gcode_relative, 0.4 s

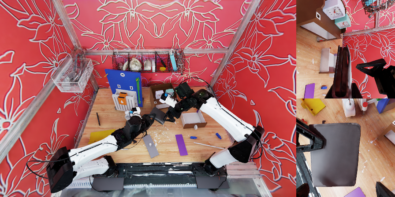R 251 -50 259, 14 55 -82, 86 -48 -17, 93. L 246 33 243, 73 -64 -24, 1 -34 94, 19. Camera -153 63 862, 66 0 -75, -1 -100 -1

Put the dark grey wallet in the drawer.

T1 G91 G1 X-0.3 Y0.4 Z0.8 A0.1 B0.3 C0.1 S93.3
T2 G91 G1 X-0.1 Y0.0 Z-0.4 A0.0 B0.0 C0.0 S7.6
